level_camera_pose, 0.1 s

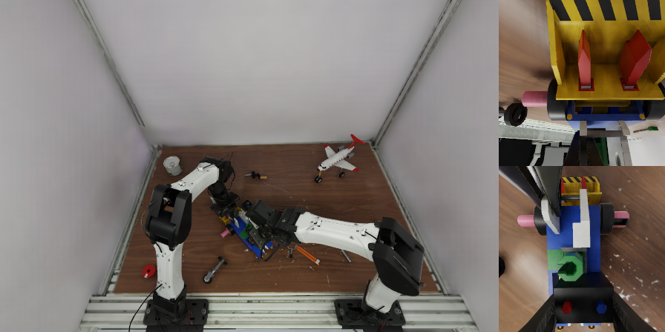R 1 788 344, -30 89 35, 76 0 65, 54. L -92 804 401, 31 87 -37, 75 0 66, 6. Camera 879, -3 77 64, 100 4 0
R500697336470589535576500565054 L477701350531587463575500566006

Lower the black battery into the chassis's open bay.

R500698336470589534576500565043 L477701350531587463575500566000
